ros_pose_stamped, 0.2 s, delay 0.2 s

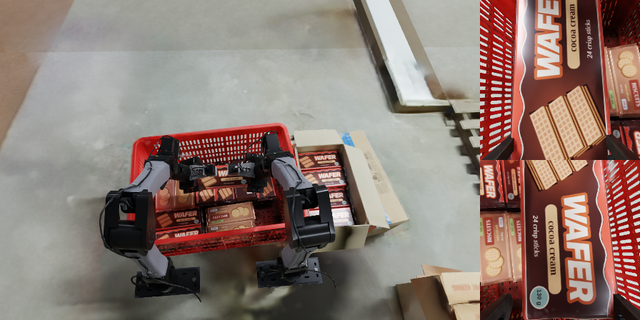R 332 -84 380, 22 52 -83, 97 -5 22, 91. L 342 74 372, 17 -56 -81, -98 2 -21, 76. Camera -86 -44 1294, 47 -2 -88, -7 -100 -1
right_pose: {position: {x: 0.3315, y: -0.0837, z: 0.3798}, orientation: {x: -0.674, y: -0.679, z: -0.271, w: 0.110}}
right_gripper: {position: 0.0914}
left_pose: {position: {x: 0.3422, y: 0.0743, z: 0.3724}, orientation: {x: 0.645, y: -0.701, z: 0.274, w: 0.134}}
left_gripper: {position: 0.0762}

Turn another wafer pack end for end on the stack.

right_pose: {position: {x: 0.3476, y: -0.1104, z: 0.4294}, orientation: {x: -0.830, y: -0.498, z: -0.237, w: 0.079}}
right_gripper: {position: 0.0920}
left_pose: {position: {x: 0.3414, y: 0.0498, z: 0.3215}, orientation: {x: 0.786, y: -0.568, z: 0.222, w: 0.103}}
left_gripper: {position: 0.0708}
